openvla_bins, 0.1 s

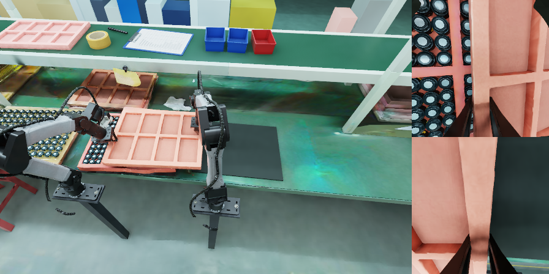R -24 -20 1102, -3 58 81, 100 6 0, 27. L -461 15 1067, 23 34 91, 97 -11 -21, 29. Camera 928, 0 -63 -78

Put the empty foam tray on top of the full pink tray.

118 127 129 128 128 128 0 118 128 128 127 128 128 0
